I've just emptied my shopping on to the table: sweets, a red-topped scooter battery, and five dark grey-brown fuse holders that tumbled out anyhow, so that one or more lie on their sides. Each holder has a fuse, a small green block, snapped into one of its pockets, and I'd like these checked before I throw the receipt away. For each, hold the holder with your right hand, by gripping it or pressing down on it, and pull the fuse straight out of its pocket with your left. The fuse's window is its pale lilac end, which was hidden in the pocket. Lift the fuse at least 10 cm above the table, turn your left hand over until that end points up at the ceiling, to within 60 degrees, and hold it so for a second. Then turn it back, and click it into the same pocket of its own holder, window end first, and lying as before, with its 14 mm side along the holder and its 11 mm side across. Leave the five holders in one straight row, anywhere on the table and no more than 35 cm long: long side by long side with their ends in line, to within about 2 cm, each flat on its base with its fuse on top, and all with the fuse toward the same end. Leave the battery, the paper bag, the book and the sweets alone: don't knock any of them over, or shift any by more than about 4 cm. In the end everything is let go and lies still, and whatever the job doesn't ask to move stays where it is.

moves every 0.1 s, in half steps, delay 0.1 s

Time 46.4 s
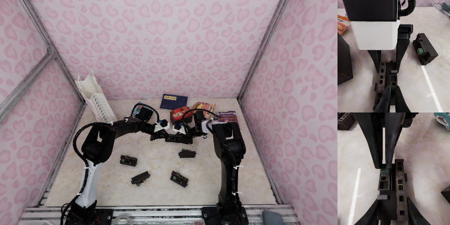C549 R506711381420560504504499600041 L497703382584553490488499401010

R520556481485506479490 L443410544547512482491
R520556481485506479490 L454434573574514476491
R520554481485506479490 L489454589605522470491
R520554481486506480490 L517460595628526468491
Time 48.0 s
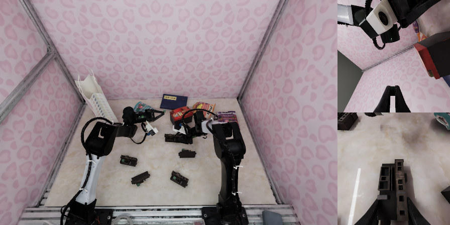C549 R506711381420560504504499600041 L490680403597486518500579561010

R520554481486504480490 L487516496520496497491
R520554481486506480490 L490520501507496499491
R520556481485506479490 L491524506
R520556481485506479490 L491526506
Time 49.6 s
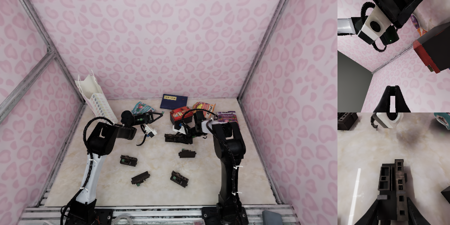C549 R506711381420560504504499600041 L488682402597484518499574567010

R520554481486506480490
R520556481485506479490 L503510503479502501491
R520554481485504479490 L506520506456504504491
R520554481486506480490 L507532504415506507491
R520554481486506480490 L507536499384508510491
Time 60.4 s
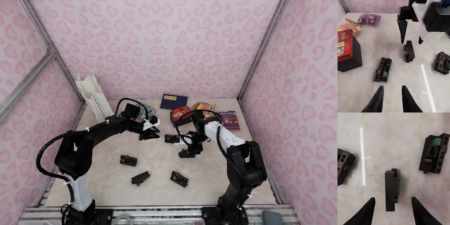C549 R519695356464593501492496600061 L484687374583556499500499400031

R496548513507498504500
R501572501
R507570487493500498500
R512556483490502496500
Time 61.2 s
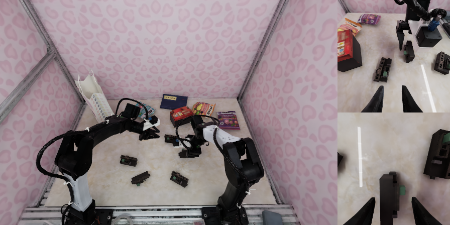C549 R518704356463593501491495600061 L484687374583556499500499400031

R509516489494502497500
R510516487494502497500
R509514489
R507510493
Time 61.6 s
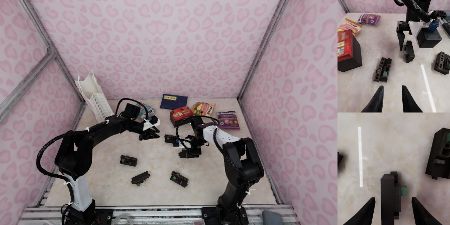C549 R519706354463593499491497600061 L484687374583556499500499400031

R504506499
R503504500
hold
hold
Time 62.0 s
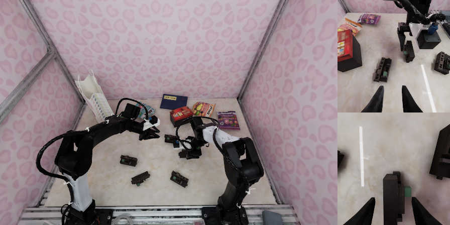C549 R519706354463593499491498600061 L484687374583556499500499400031

hold
R503500500500500500460
R503500500500500500460
R503500500500500500460
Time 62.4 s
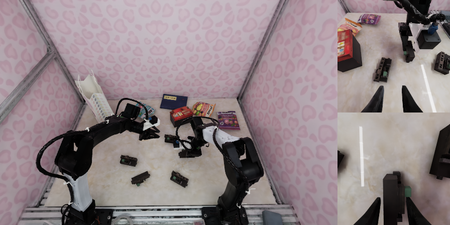C549 R519706354463593499491497600030 L484687374583556499500499400031

R501502499499500499471
R501502499499500499471
R501502499500500500471
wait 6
R507476487493502496490
R514450478489504491490
R510420507506506489490
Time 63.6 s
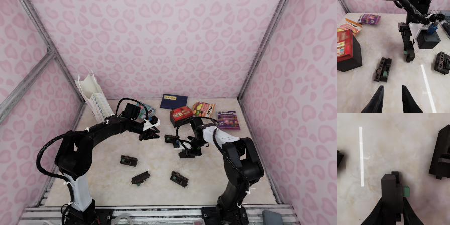C549 R520706353465593497491500600030 L484687374583556499500498400031

R499392545528508489490
R469386583572512488490
R445392598603514486490
R421404582622518496490
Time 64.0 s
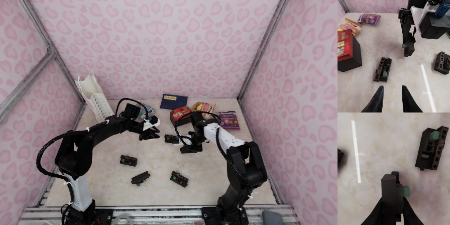C549 R517695358472594517492480598030 L484687374583556499500498400031

R413410576630526510490
R421430568617528526490
R423436564604526538490
R441462557577520537490
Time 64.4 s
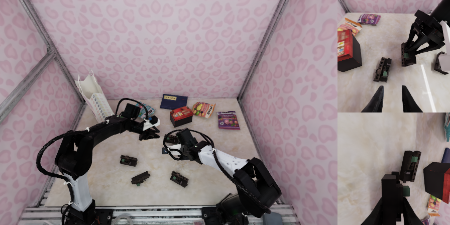C549 R507702355474577558492438578030 L484687374583556499500498400031

R454484547555514531490
R467492538532508522490
R476494527520504514490
R477480519515502513490
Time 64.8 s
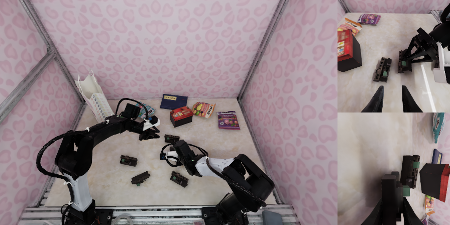C549 R505708357473569566496430571030 L484687374583556499500498400031

R481478515513502510490
R483478514510502507490
R484478512508502509490
R484478512508502509490
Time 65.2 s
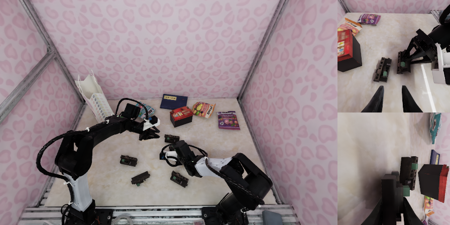C549 R504708357472568567497429570030 L484687374583556499500498400031

R484478512510502507490
R486478511510502507490
R487478513507502507490
R490478513507502507490
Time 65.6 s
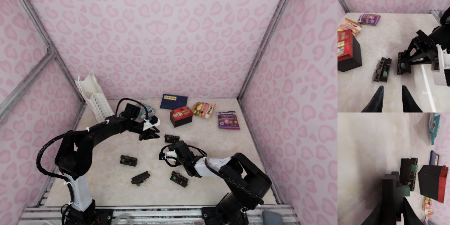C549 R503708357471568568497429570030 L484687374583556499500498400031

R493480513506504506490
R494480511506502506490
R494482511504502504490
R494484508
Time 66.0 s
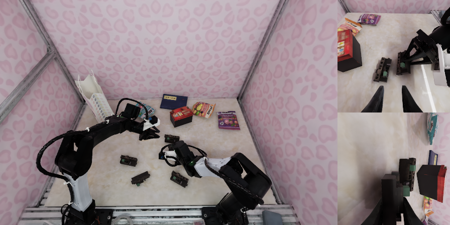C549 R503707358471566569499428569030 L484687374583556499500498400031

R496486507
R499492504
R499494501
R500496500
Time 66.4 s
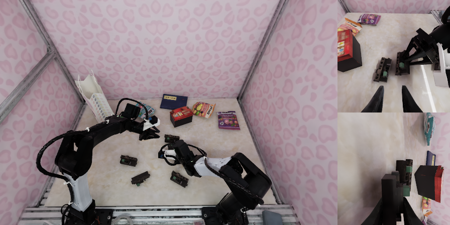C549 R502706359471565570500427568030 L484687374583556499500498400031

R500496500
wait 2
R499500501504500501490
R496502504
R497510503
R500520500
R503530494
R509542489494498494490
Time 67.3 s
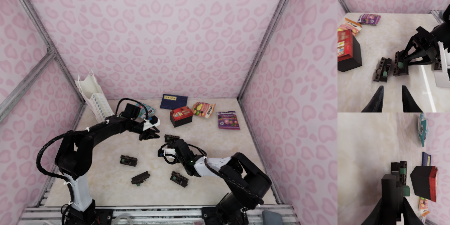C549 R501704361469562572502424565030 L484687374583556499500498400031

R510542485493498493514
R510538485493498493512
R510530485493498493512
R512530480493498493500
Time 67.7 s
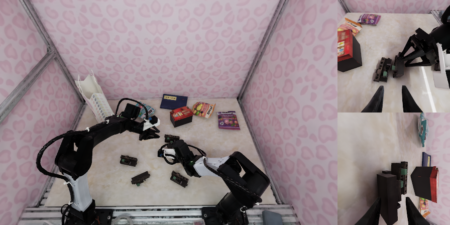C549 R501705361469561573502424565041 L484687374583556499500498400031

R527534459486500488500
R540536441479502484500
R538516421472492483500
R528498411465482481500
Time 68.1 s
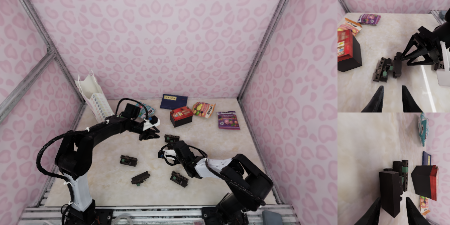C549 R503703357470563571502425566042 L484687374583556499500498400031

R514496411436466495508
R500502414411452509508
R498498438391450537516
R501500446376450559512
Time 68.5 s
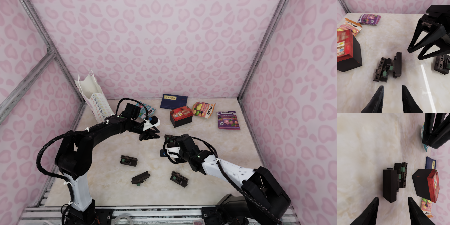C549 R504690355456573552498442581055 L484687374583556499500498400031

R505522456381460576516
R505530465394470586510
R505546459420484567508
R503548466444492546500
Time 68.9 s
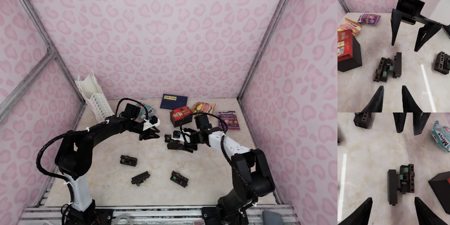C549 R512693362430569516506483598072 L484687374583556499500498400031

R495530463466494528500
R489516463474492519500
R491512464479492515500
R493514465480494514500
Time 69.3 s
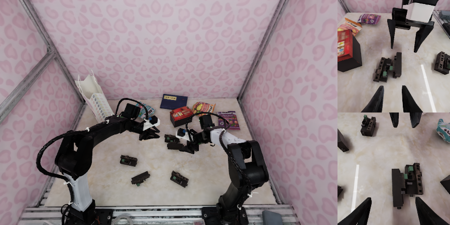C549 R511694362424564511506490599073 L484687374583556499500498400031

R495516466480494511500
R495518466481494510500
R496520467482494507500
R499516470483496505500
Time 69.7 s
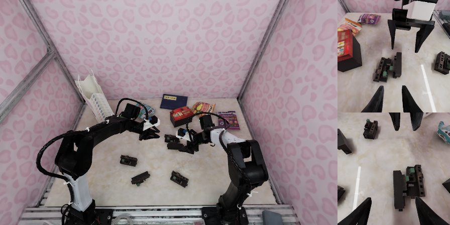C549 R511695361422562508505494600073 L484687374583556499500498400031

R500512477489498503500
R500506486493498501500
R499502493
hold
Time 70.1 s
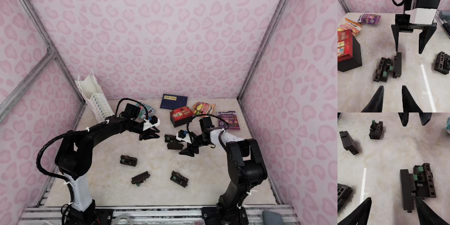C549 R511696358421561503504499600073 L484687374583556499500498400031

hold
hold
hold
R504488499496502493500
R507478496490506487500
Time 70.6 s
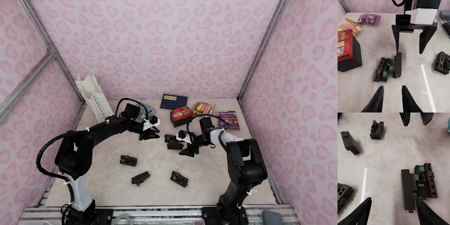C549 R511696357421561503504500600073 L484687374583556499500498400031

R498472516495506477486
R491470539502504467486
R477484553509502463479
R474508556508502462486
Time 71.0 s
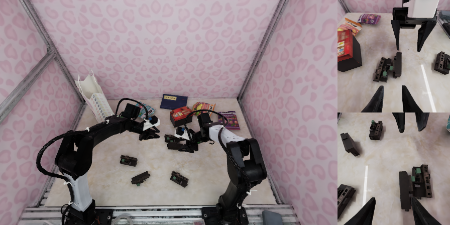C549 R508690362427568503503499600053 L484687374583556499500498400031

R480526539505502470489
R484524529503500480500
R495512521504502487500
R500500520506502492500
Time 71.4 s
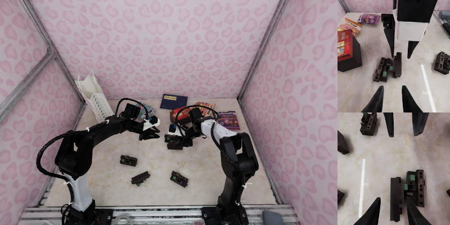C549 R504694366433574501500499600043 L484687374583556499500498400031

R501496516507504493500
R501496516507502493500
R501496513507502493500
R501496513507502493500
R500496511506502494500
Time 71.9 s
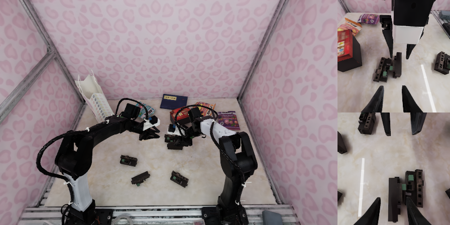C549 R504694366435576502500498600043 L484687374583556499500498400031

R501496510
R501496507
R500498503
hold
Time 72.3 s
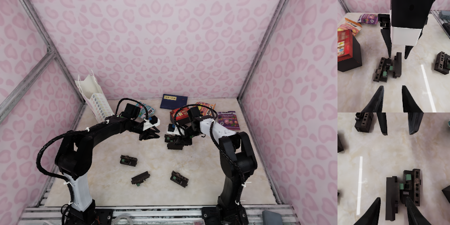C549 R504694367436577503501496600043 L484687374583556499500498400031

hold
R499496501
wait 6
R516512496496506473500
R531526489491510445500
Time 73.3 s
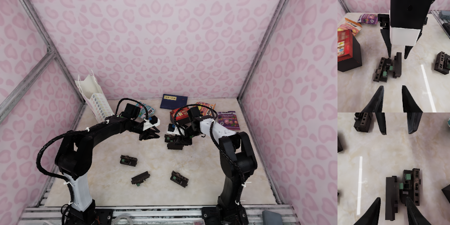C549 R504694367437578504501496600043 L484687374583556499500498400031

R523534498494510433500
R516546502497508433500
R510568502496504456500
R508580500498500477500
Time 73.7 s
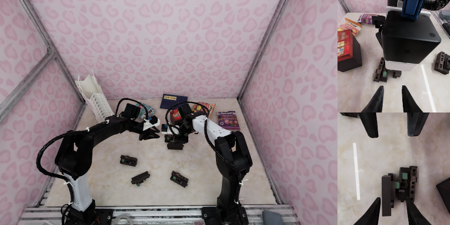C549 R500697369459591507500493600043 L484687374583556499500498400031

R516570490493500487500
R517560483490500490500
R517544486490500493500
R517534489493500493500
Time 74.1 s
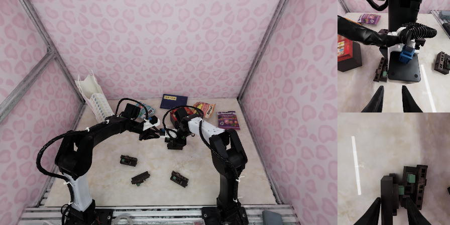C549 R501703368462592505500495600043 L484687374583556499500498400031

R516530488494500494500
R516530488494500494500
R516528488493500493500
R514524489494500494500
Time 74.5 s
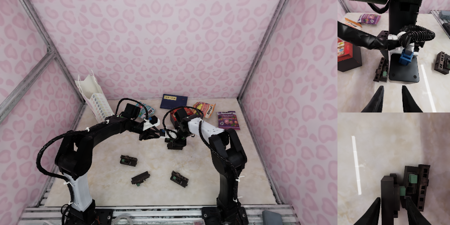C549 R501704368462592505500495600043 L484687374583556499500498400031

R513522490494500494500
R509518492496500496500
R506510497
R504504499
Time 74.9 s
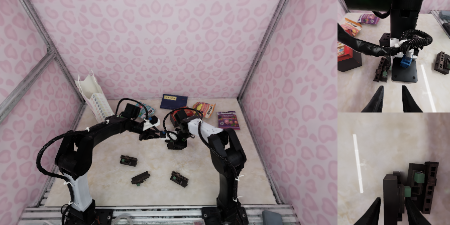C549 R502706367464593502500497600043 L484687374583556499500498400031

hold
hold
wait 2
R501498501500500500460
R499498501500500500460
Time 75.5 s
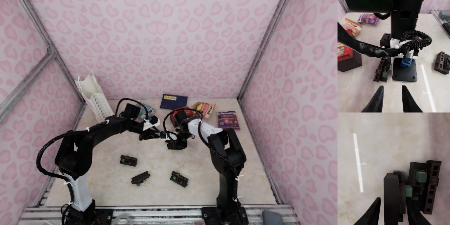C549 R502706367464593503500497600030 L484687374583556499500498400031

R499498499499500501471
R499498499499500501471
R499498499499500501471
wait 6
R507470493496500496490
R516442488494502491490
R503408520524502490490
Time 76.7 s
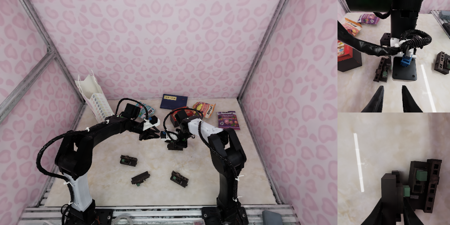C549 R503705366465594500500500600030 L484687374583556499500498400031

R491384554557502492490
R470374541605502496490
R447370523641502499490
R442408478640504509490
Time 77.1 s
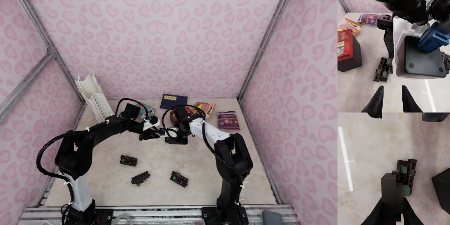C549 R500695361470589535492461592030 L484687374583556499500498400031

R442428475633510525490
R458474497597512528490
R470506509567512526490
R477504522541510522490
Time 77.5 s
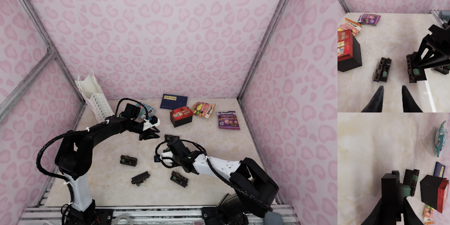C549 R498704349467574559487435575030 L484687374583556499500498400031

R483506522524508516490
R480482522520506514490
R483478517515504513490
R488478514514504512490
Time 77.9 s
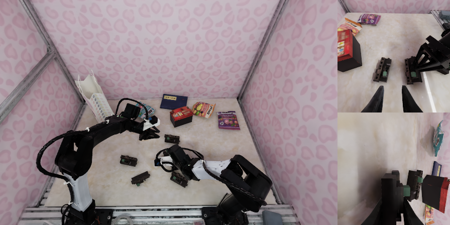C549 R497708350466570563489431571030 L484687374583556499500498400031

R490478513513506510490
R490476513513504510490
R490476513513504510490
R490478513511504509490
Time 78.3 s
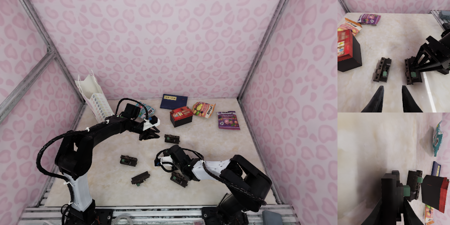C549 R497708350466569564490430570030 L484687374583556499500498400031

R490478513511504509490
R491478511508504509490
R494484508506504506490
R496490504
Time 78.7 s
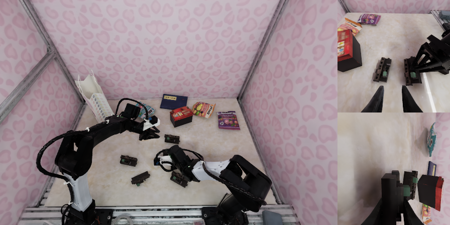C549 R496706352465566567493427568030 L484687374583556499500498400031

R499494501
R499496501
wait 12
R497500503501498501490
R494502506503498503490
R496508504
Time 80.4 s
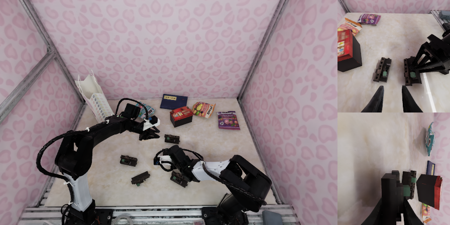C549 R496706352465565568494426568030 L484687374583556499500498400031

R496516501
R500526497
R506536492496498496490
R510534490494498494514
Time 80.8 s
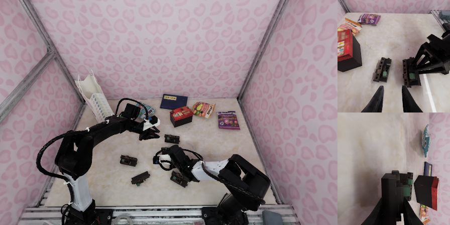C549 R495706353464563569496425566030 L484687374583556499500498400031

R510528490494498494512
R509524489496498496512
R509522486496498496500
R527526468489500489500
